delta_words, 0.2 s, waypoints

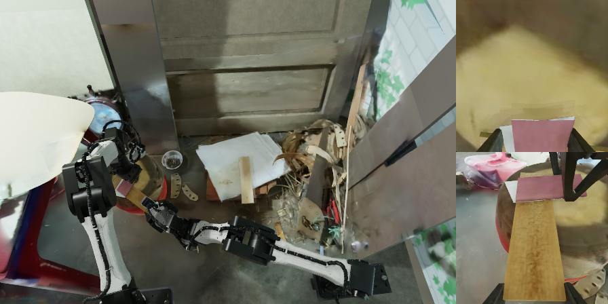R -305 1062 275, -74 43 51, 57 -1 82, 49. L -400 1048 395, -6 100 -4, 90 3 -44, 55. Camera 1307, -2 90 43, 100 2 0

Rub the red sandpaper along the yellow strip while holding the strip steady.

R close 42 L left 5 up 8 near 13 tipnear 4 ccw 1 tipright 2 close 40
